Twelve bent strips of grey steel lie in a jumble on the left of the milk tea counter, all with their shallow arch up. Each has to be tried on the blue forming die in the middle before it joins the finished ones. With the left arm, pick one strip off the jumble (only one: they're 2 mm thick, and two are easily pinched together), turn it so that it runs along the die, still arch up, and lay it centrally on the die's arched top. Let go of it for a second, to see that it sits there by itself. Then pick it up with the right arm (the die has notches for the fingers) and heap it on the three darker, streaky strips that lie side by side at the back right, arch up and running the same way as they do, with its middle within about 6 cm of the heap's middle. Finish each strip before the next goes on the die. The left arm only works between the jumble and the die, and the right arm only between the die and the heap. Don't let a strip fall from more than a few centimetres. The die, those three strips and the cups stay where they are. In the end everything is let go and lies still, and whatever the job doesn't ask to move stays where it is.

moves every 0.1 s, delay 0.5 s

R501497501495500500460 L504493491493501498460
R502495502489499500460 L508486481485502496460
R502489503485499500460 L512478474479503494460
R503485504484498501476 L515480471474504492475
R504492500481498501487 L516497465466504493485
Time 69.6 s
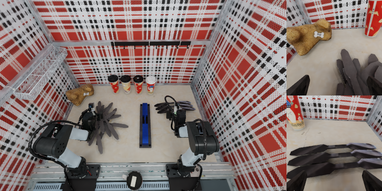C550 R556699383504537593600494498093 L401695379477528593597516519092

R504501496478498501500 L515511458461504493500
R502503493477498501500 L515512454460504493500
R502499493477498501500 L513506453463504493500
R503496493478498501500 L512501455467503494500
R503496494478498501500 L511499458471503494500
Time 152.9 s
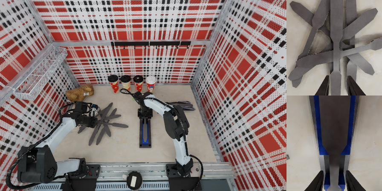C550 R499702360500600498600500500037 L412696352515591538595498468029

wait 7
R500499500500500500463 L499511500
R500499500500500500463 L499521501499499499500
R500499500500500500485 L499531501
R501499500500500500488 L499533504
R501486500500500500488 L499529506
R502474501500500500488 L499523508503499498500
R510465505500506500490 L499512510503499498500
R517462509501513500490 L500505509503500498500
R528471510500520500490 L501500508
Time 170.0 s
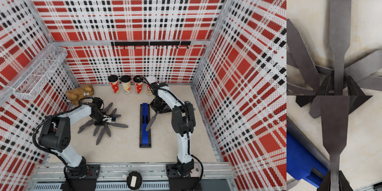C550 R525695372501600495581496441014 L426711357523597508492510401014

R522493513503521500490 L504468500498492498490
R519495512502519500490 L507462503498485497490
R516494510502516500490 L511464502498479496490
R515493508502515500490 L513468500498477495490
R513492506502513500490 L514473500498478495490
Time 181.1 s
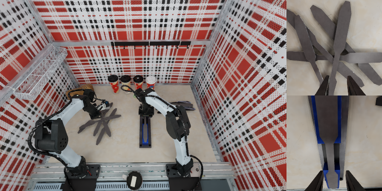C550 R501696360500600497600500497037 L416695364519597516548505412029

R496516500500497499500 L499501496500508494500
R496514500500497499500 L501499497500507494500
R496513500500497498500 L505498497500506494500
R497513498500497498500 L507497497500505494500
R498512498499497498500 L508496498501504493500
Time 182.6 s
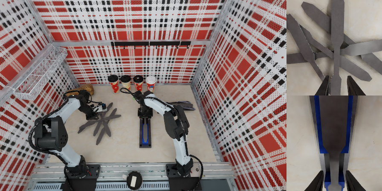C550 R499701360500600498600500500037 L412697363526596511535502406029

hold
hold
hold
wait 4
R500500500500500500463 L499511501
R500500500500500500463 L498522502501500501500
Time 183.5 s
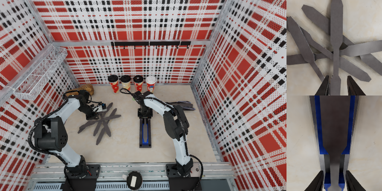C550 R499701360501600498600499500037 L412697363527596512534502406029

R500500500500500500485 L498533502
R500500500500500500487 L497539503502500501500
R501488500500500500487 L497536506
R502475501500500500487 L498534508
R510467504500507500490 L498525508
R518462509501513500490 L499518505
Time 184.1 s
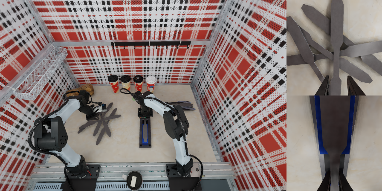C550 R499701360501600498600499500014 L412700363527596512535502406029

R528470510500521500490 L499513503
R537476512500526500490 L499512500
R540482514501529500490 L499512499
R537484514502529501490 L499512498
R536485514503529501490 L499511498
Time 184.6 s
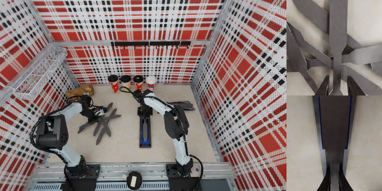C550 R499696361501600498600499498014 L412708364526595515535505406029

R536485513503530501490 L499507498
R536486513503530501490 L499503499
R536486514504530501490
R536487514504530501490 L499500500499500501472
R536488514504530501490 L499501499499500501472
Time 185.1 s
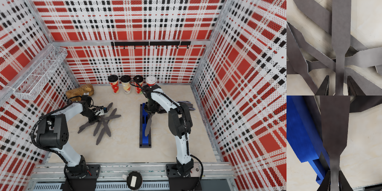C550 R513695368502600496594497466014 L412710364526595514535505406029

R535489515504529501490 L499500501500500501489
R534489516504529501490 L499500502500500500488
R530490516504527500490 L500488501500500500488
R527490517504525500490 L500476501
R523492516503521500490 L503468502500492500490
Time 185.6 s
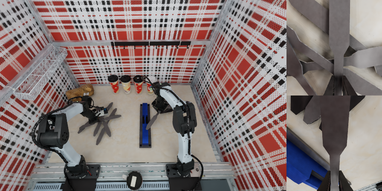C550 R528695373501600495576496435014 L412711363526596513535503406013

R521494513502519500490 L507463503500485499490
R518495510502516500490 L511465501500479498490
R516494508502514500490 L514466501501477497490
R513493507502512500490 L515471502501478497490
R512492508502511500490 L514474503501479497490
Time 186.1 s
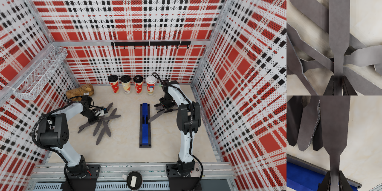C550 R539694378500600497552497415014 L411709364525596512535503406014

R512492508502510500490 L513477504502481497490
R512493507501510500490 L512477504503483497490
R512493505501509500490 L512477505504485497490
R512493505501509500490 L512478505504486498490
R509493503501507500490 L512480505503486498490
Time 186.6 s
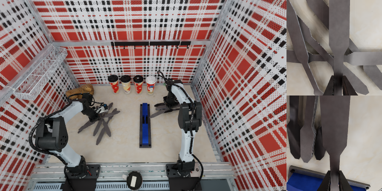C550 R544695380500600497539497408014 L414703363522597514555500417014

R507492503501505500490 L512481504503486498490
R505492502501504500490 L509481505504489497490
R504492502501503500490 L506480506505492497490
R504492501501503500490 L504481505505495498490
R504492501501503500490 L504481505505497498490
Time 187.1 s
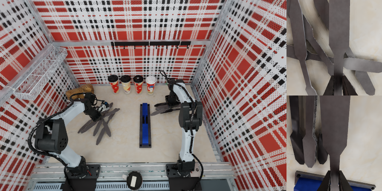C550 R547695382500600498531498405014 L418701362519597516568498427014

R504493501 L504482505505498498490
R503496500 L505482505505498498490
R501497500 L505483505505499498490
L504488505504499498490
L503495502
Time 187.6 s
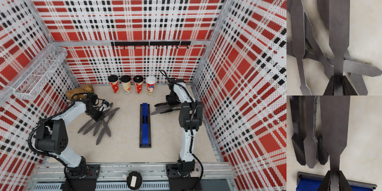C550 R548694383500600498529498404014 L419701362518597516574497433014

hold
L502501500
hold
hold
hold
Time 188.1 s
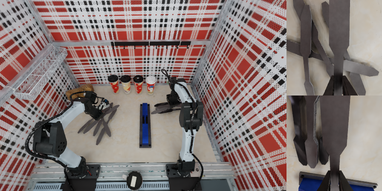C550 R549693383500600498528498404014 L420696364519596521575500434014

hold
hold
hold
hold
hold
R510503510500503500490 L514497500500497500490
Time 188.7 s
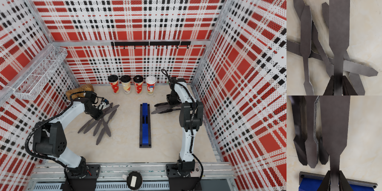C550 R549693383500600498528498404014 L420696364519596521575499434014

R521506519501507501490 L528493499499492500490
R526509524500509501490 L534490499499490500490
R528519523499510501490 L534487501500486501490
R525524522498510502490 L530487501500482502490
R520526520498509502490 L529489500499481503490
R515529519498508502490 L530492500498481503490
R510532515498506502490 L529496501498480503490
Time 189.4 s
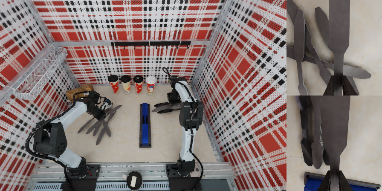C550 R553693388500600502523502403014 L429695362521596521576497435013

R503529511499503502490 L530500500498480504490
R500524509 L531502499498479504490
R499519509 L530501500498480504490
R500515506 L530501501499479504490
R499514503 L529502501499479504490
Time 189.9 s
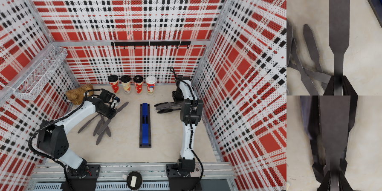C550 R562702397500600500512500401014 L446689362520595524584496446014

R499513501 L528503501500480505490
R499512500 L529504501500480505490
R499512500 L529504501500480505490
R499512499 L527504501500480505490
R499511499 L527506501500480506490
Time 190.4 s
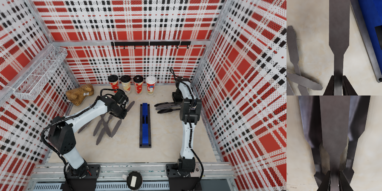C550 R562706399499600501512501401014 L464688360517595525592494462014

R500507499 L527508501501480506490
R501503500 L526509502501481506490
R501499500500501500521 L524515502501482507490
R501498500500501500521 L522519504501483507490
R501498500500500500517 L514528507501487508490
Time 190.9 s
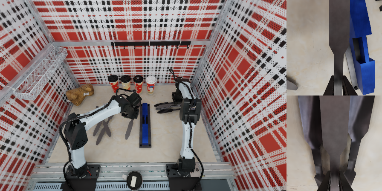C550 R562708399498600500511500401014 L482687358513596526597492478014

R501498500 L508535509501490508490
R500498500 L499534510502493508490
R500498500 L496530512503495507490
R499498500 L495519511504497505490
R499498500 L494513510504497505490
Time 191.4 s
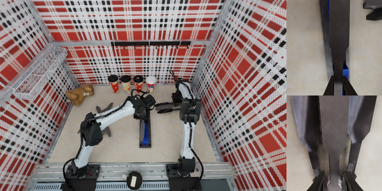C550 R562709399498600500510500401033 L499691357510596526599491494014

R499498500 L491513508503497506490
R499498500 L490512507503498507490
L489512507503498507490
L489512506502498507490
L490512505502498507490
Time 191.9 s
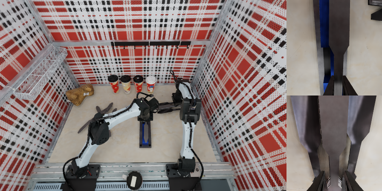C550 R562709399498600500510500401033 L501698359508596526600492498014

L492509504501498505490
L494505502501499504490
L496501500
R500489500500500500505 L497500499499500501526
R500479500500500500505 L498499499499500500526
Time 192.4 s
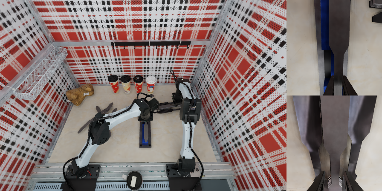C550 R562709399498600500510500401033 L500700360505596527600495499014

R498470499501494500500 L498486499499500500520
R496469494499489500500 L498474498
R490472486497484500500 L489465499499504499500
R485472483497481499500 L480464501500507498500
R477478478497478499500 L465472500499509499490
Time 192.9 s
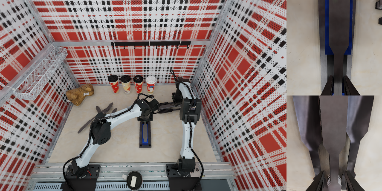C550 R562705400498600501510502401037 L499701361502596529600498500038

R470476477499477499500 L459471502499511497490
R467475477500476499500 L461473504500512494495
R468476477501477499500 L466479505501514492500
R468482477502477499500 L468486505501515491500
R468488475501477499500 L469489505501516491500
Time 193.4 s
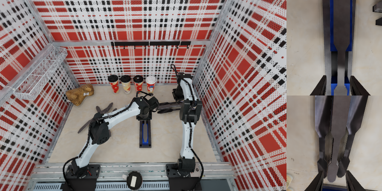C550 R560696398498600500526500403037 L493695360500596528600501497034

R475489483503481500500 L480488506502515491500
R474489488505481500500 L480487506503515491500
R473489487506480500500 L478488506503516490500
R475490488506482500500 L480489504502514491500
R472489487506481500500 L477488506502514491500
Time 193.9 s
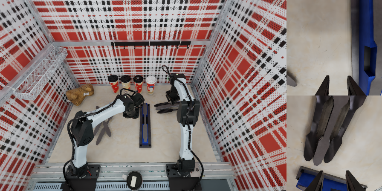C550 R546691387498600494553496415037 L473692361503597525599500488029

R471489487506480500500 L477489506503515491500
R476490488505483500500 L480490503503514492500
R474491486505481500500 L476489505503515492500
R473491485505480500500 L476489506504516491500
R477491487505483500500 L479490505503515491500
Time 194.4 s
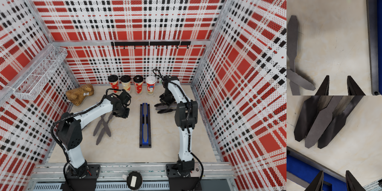C550 R536690381499600494571497430037 L459692364508597524597497478029

R474490486506482500500 L477490504503515492500
R473491485506481501500 L477490504504517492500
R477491487505483500500 L481491503504515492500
R474492486505482501500 L477491504504516492500
R473493485505481501500 L476491504504517491500
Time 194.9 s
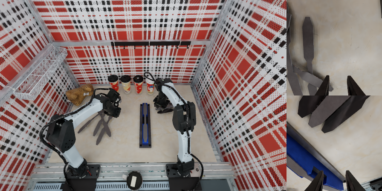C550 R524690373500600493586497449037 L444694365514597521595494469029

R477494486505483500500 L480491503504515491500
R475496487505482501500 L477494502504516492500
R476499488505482501500 L476495501504517492500
R476501488505482501500 L474496501503517492500
R477506490505484501500 L470499502502517492500
